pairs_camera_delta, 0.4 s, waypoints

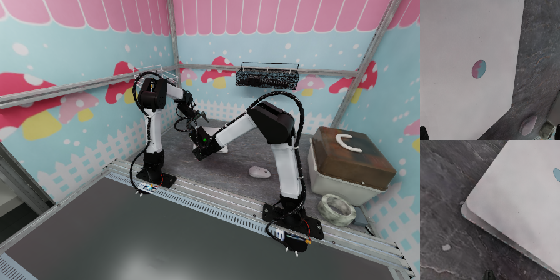R -46 63 821, -19 13 97, 80 -55 23, 0. L -55 -91 960, 65 65 40, 76 -58 -29, 100. Camera 554, 0 -84 -54

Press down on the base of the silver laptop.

R: position x=+0 y=+0 z=+0 rotation rx=+0.0 ry=+0.0 rz=+0.1 | L: position x=-32 y=+21 z=+15 rotation rx=+2.1 ry=+2.8 rz=-4.6
